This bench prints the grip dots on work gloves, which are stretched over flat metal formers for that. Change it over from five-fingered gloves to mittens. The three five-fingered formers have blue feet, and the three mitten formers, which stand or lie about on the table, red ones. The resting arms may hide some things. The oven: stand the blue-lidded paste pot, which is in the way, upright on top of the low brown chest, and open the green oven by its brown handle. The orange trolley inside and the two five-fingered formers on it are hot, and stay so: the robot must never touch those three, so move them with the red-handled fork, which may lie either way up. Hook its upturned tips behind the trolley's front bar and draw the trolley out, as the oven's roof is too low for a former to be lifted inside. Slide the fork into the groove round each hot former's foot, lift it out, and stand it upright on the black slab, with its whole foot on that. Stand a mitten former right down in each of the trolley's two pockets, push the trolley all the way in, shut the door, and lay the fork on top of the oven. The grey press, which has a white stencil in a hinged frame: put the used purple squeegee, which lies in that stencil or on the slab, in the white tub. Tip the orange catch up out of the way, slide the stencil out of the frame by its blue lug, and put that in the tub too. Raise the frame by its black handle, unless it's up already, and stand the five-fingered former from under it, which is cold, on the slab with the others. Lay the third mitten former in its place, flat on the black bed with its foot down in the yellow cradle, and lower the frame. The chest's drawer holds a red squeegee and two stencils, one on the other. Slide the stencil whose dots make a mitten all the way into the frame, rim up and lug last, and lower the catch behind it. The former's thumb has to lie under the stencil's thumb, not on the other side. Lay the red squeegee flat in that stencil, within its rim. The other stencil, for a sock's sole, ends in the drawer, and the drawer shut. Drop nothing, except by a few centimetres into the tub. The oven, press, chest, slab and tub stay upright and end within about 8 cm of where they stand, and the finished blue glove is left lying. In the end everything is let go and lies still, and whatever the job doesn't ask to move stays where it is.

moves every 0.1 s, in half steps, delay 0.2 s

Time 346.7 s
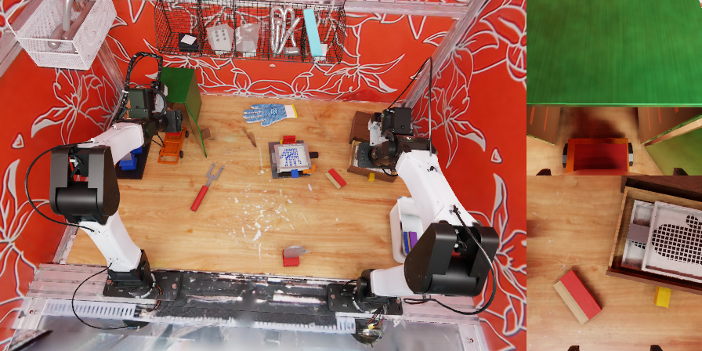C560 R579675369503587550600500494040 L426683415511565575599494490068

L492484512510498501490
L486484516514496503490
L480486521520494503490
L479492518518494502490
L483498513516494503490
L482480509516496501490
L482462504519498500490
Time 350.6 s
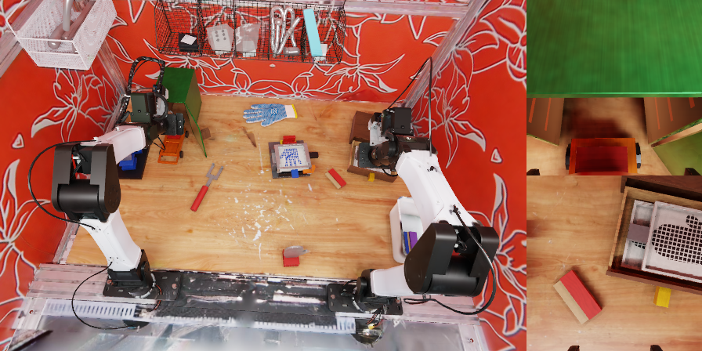C560 R579675369503587550600500494040 L426687415510565575599496490081

L491488471494498498500
L486476442490498499500
L490450425490500499500
L492420419494502500500
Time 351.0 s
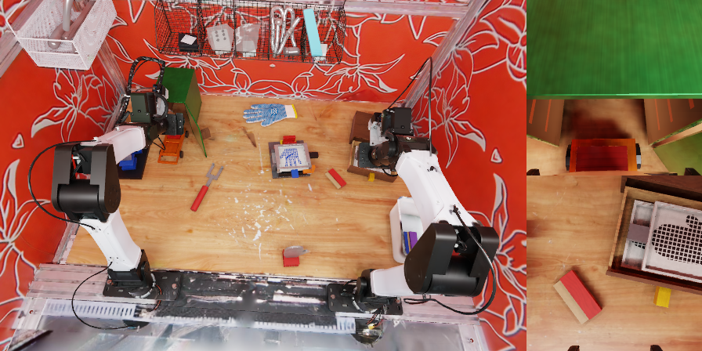C560 R579675369503587550600500494040 L426687414510565575599496490081

L528430408497518503460
L563460386494532504460
L596502364487546506472
L617518356482554509493
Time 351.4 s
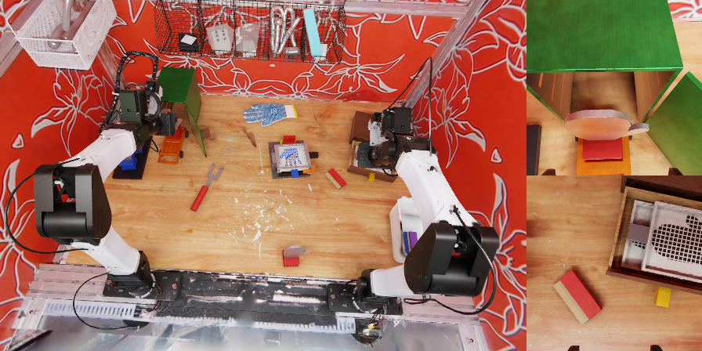C560 R579675369503587550600500494040 L426675404511564576599498487053

L619518357482554509500
L613516357484552509500
L607516357485552507500
L605518356484550509500
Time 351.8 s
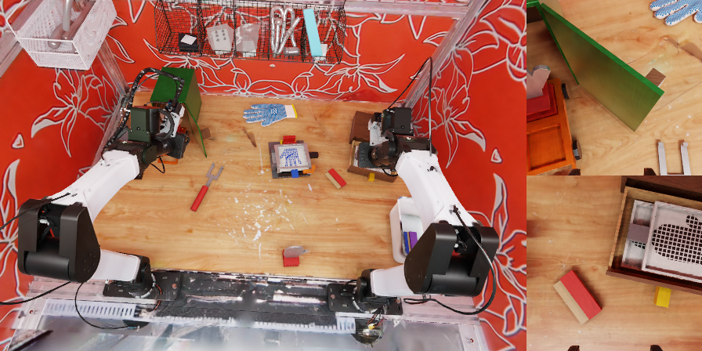C560 R579675369503587550600500494040 L444675384527568568592501462036

L603516360486548510500
L601516361486548510500
L596516364487546513500
L593516367487544513500
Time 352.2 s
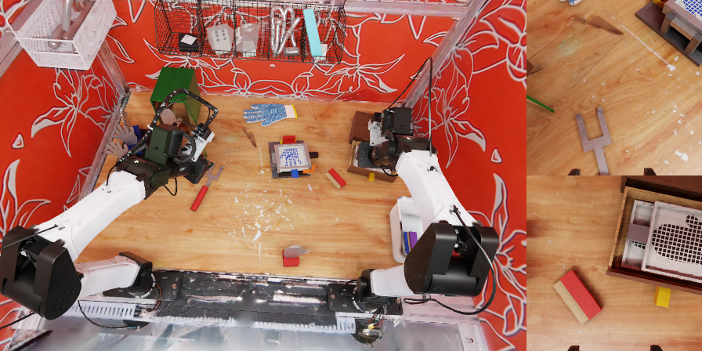C560 R579675369503587550600500494040 L462675366542571557579503439036

L594516368487544513500
L593512371489542513500
L594508376490542511500
L599502380490542511500
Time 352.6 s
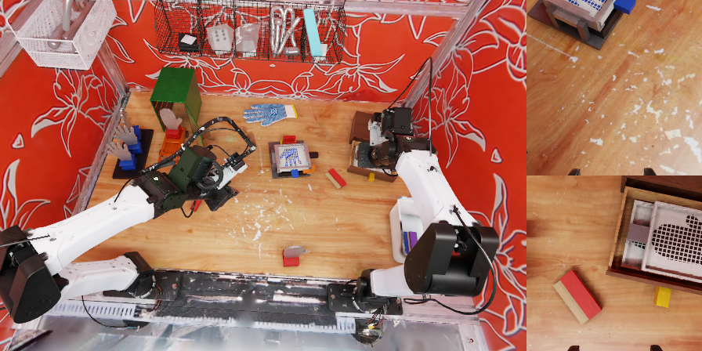C560 R579675369503587550600500494040 L484676341555575537553504415036

L600500382490542511500
L598500382492542512500
L585500396492538510500
L569500410492532510500
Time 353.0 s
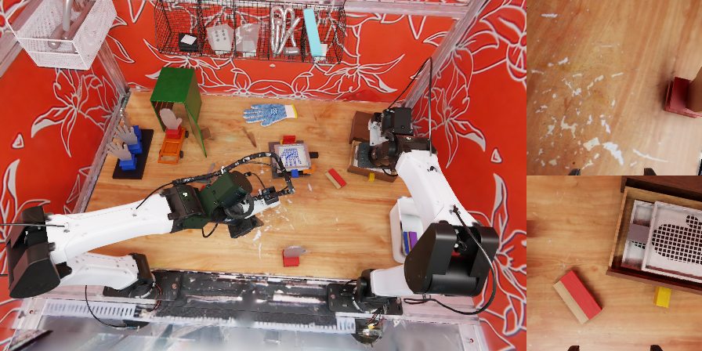C560 R579675369503587550600500494040 L502677320560578517525502403036

L545498437495522509500
L531498454495516509500
L511498474495508507500
L499500485495504507500
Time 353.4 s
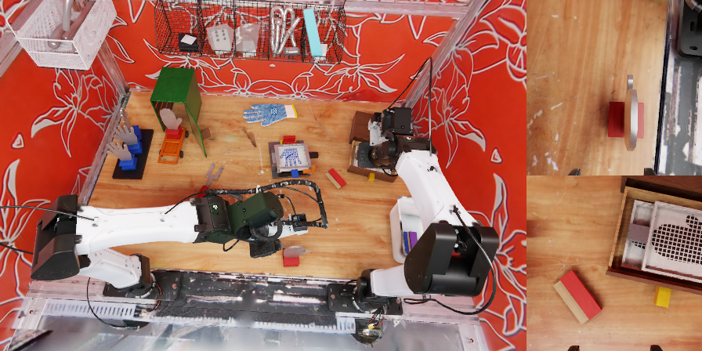C560 R579675369503587550600500494040 L515677306559580506507502400036

L493500491496502505500
L493500491496502505500
L493500491496502505500
L493500491496502505500
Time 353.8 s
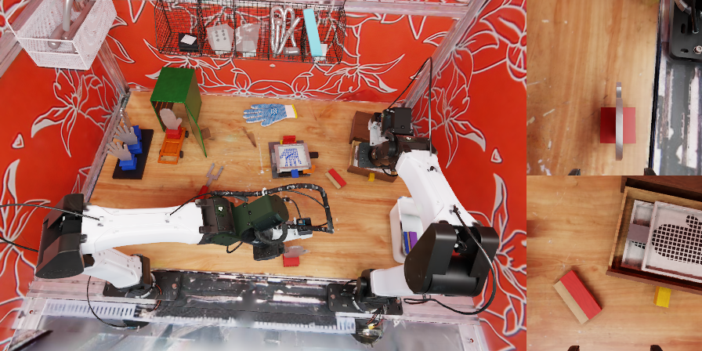C560 R579675369503587550600500494040 L516677305559581504505502400036

L493500491496502505500
L493500491496502505500
L493500491496502505500
L494498492
L498496495
L499498497
hold
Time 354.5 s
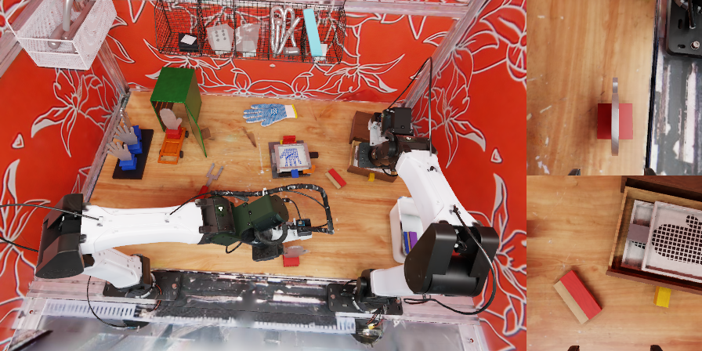C560 R579675369503587550600500494040 L516678304558582503505501400036

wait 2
L516514501499498496500
L533528503498498493500
L541542504498498493500
L539550503
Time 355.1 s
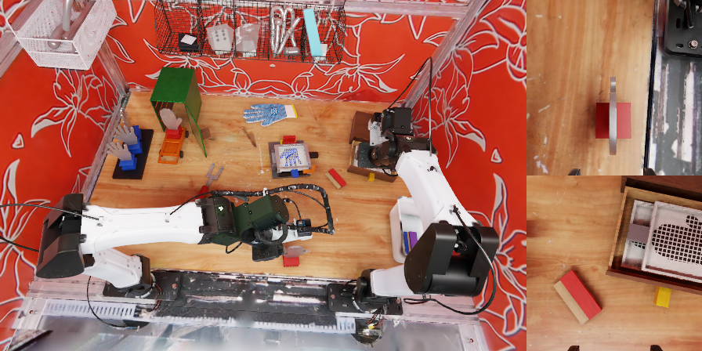C560 R579675369504587550600500494040 L516677304557582503504500400036

L523538500
L518534502501498498500
L516530503
L515536505502496501500
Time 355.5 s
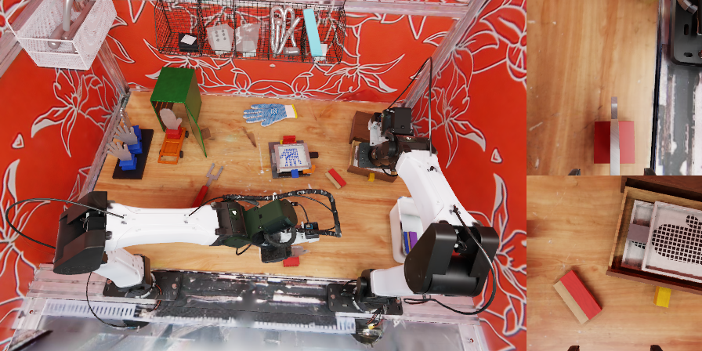C560 R579675369504587550600500494040 L521684304559581502504500400036

L509532505
L505530504
L501528504501494503500
L499532504501494504500
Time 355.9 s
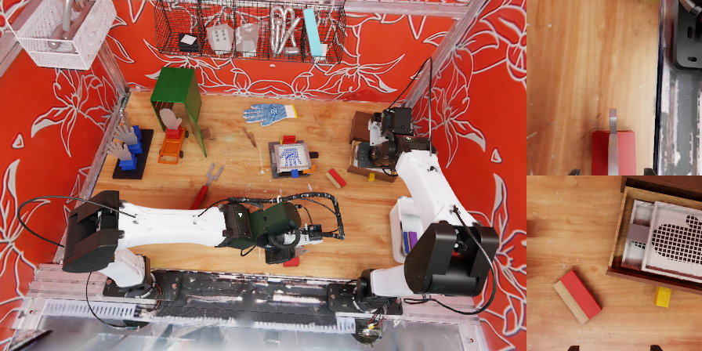C560 R579675369504587550600500494040 L524687304559581502503500400036

L497532503501496504500
L494526504501496504500
L494520504
L495512502
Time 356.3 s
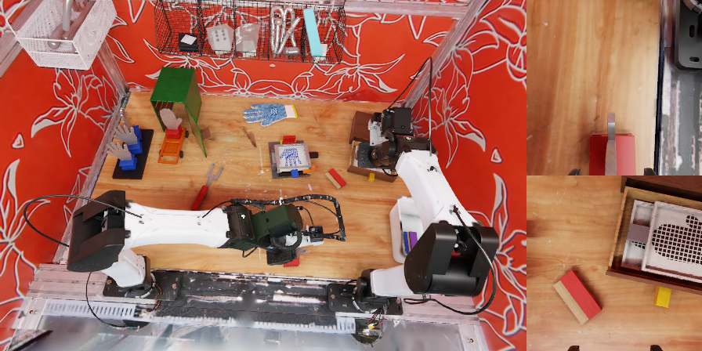C560 R579675369504587550600500494040 L525689304558581502503500400036

L497506501499500502500
L497506501499500502464
L497506501499498502464
L497506503499498502485
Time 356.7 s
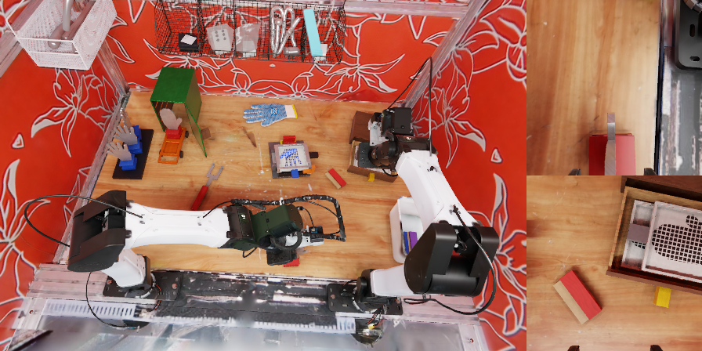C560 R579675369504587550600500494040 L525689304558581502503500400025

L497506503
L497506503
L497506503
L497506503
L497506501
L497506501
L497506501
L497506503
L497506501
L497506501
L497506501
L497506501
L497506501
L497506501
L497506501
L497504501
L496484501
L493462502501498498495
L489436509501494498495
L490410518502490494495
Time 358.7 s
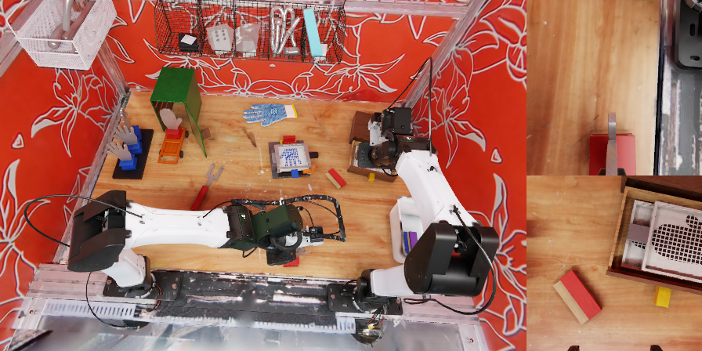C560 R579675369504587550600500494040 L525689304558582502503500400005

L458404555505476487495
L426412591507460481495
L387436620508448484495
L368462624506446487495
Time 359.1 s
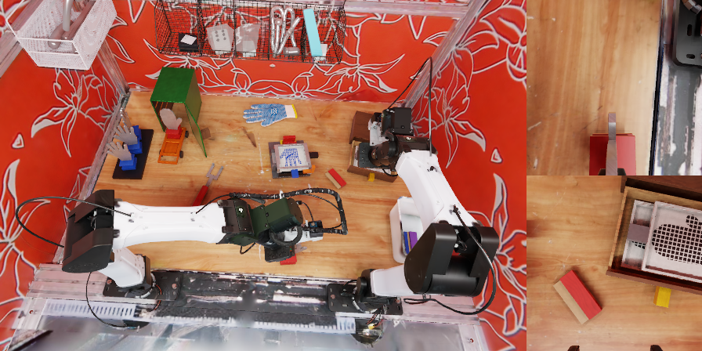C560 R579675369504587550600500494040 L521682307557582503508499400005

L368476619505448491495
L369478616505450491495
L374472615508450490495
L374470615508452488495
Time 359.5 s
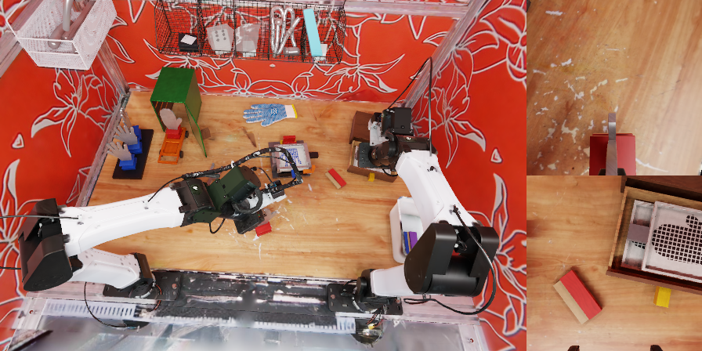C560 R579675369504587550600500494040 L500677328556580522537499407005

L376468614510454489495
L376468614510454489495
L380466615512454489495
L380464619514454490495
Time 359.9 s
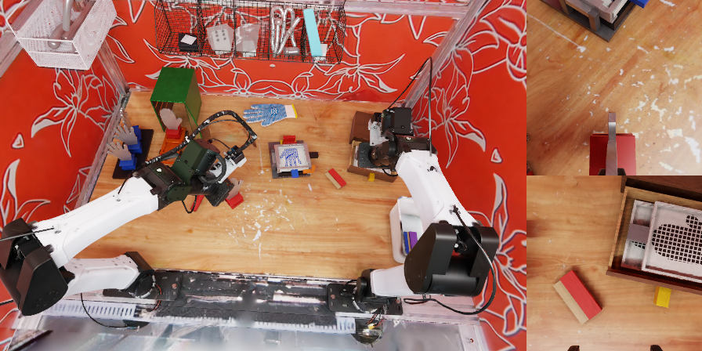C560 R579675369504587550600500494040 L478675348548578540565499424005

L381460624515454488495
L382454633517454489495
L381446637518452489495
L379442636520450490495
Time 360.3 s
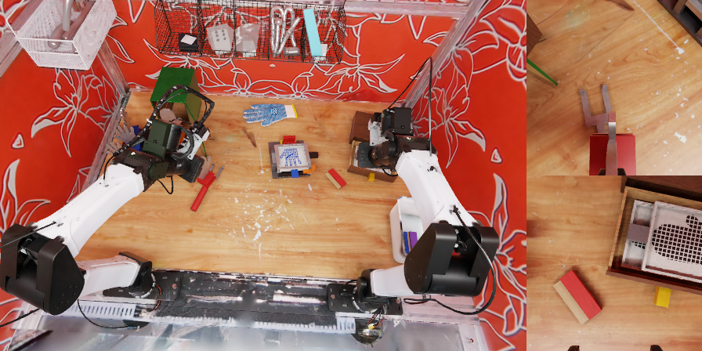C560 R579675369504587550600500494040 L455676366534578552586497448005

L375442637522448491495
L370444637522446493495
L389454625523454495495
L409462610524464498495
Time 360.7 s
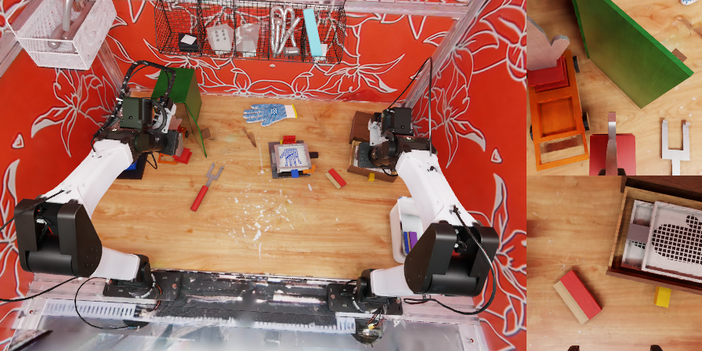C560 R579675369504587550600500494040 L434673386520577561597495475005

L455496569517480500495
L487524538510492501495
L501514522510498501495
L499502515510498501495
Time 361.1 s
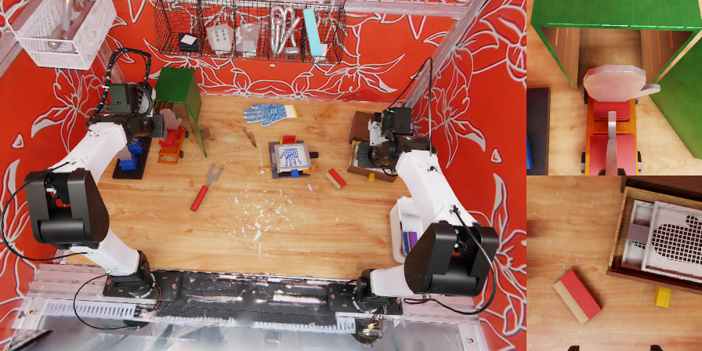C560 R579675369504587550600500494040 L421675399510575565600495492005

L501488511508500501495
L501482509508502501495
L502482507506502500495
L502484507506502500495
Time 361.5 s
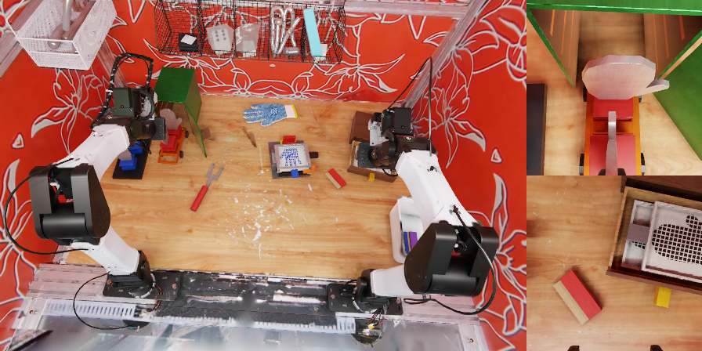C560 R579675369504587550600500494040 L421679399510576564600494492005

L501482509506500500495
L501482509508502501495
L501482509508500501495
L501482509508500501495
L501482509508502501495
L501482509508502501495
L501480509508502501495
L501482509508500501495
L501482509508500501495
L501482509508500501495
L501482509508502501495
L498478518510498501495
L495472528510496501495
L495484526510496501495
L497494522510496501495
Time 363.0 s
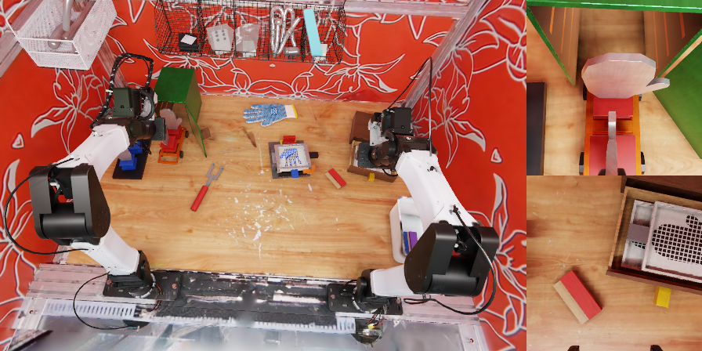C560 R579675369504587550600500494040 L421680399510576564600494492005

L498484512513498500495
L497474508515498501495
L497480501512498502495
L496482499512498502495
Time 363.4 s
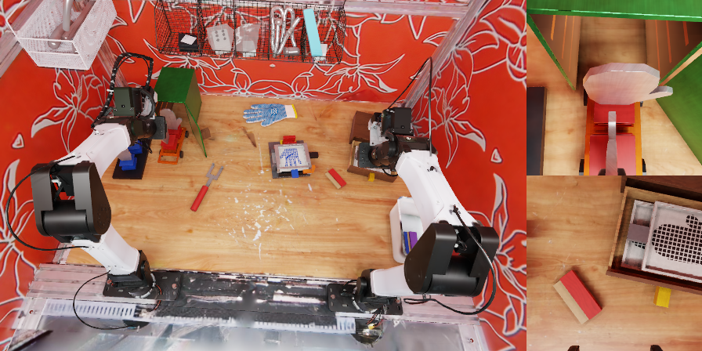C560 R579675369504587550600500494040 L421680401509576565600494493005

L497478501512498502495
L497476501510498501495
L498484499506500500495
L499490497504500501495
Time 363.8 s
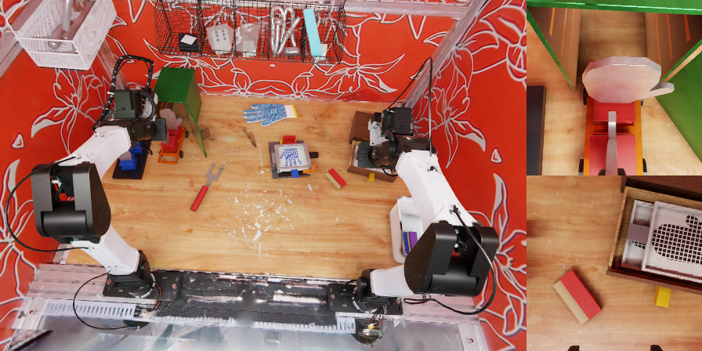C560 R579675369504587550600500494040 L421681400509575566600494493005

L499494497
L499502496499500502495
L500506494497502501495
L500508494
L500506494
L500506494
L500506494
L500506494
L500506494
L500506494
L500506494
L500506494
L500506494
L502506494
